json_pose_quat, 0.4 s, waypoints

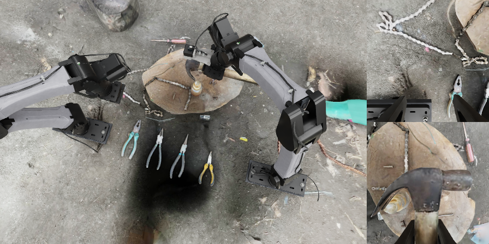R 299 -27 129, 9 37 -92, 100 -2 9, 28. L 129 269 109, 13 0 -99, -1 -100 0, 63. Camera -97 -49 979, 21 6 -98, 26 -97 0
{"right": {"position": [0.299, -0.027, 0.129], "rotation": [0.102, -0.696, -0.691, -0.167], "gripper": 0.028}, "left": {"position": [0.129, 0.269, 0.109], "rotation": [0.001, -0.998, 0.003, -0.066], "gripper": 0.063}}

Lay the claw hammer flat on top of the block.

{"right": {"position": [0.344, 0.006, 0.123], "rotation": [0.150, -0.600, -0.764, -0.184], "gripper": 0.000}, "left": {"rotation": [0.000, -0.998, 0.000, -0.067], "gripper": 0.064}}
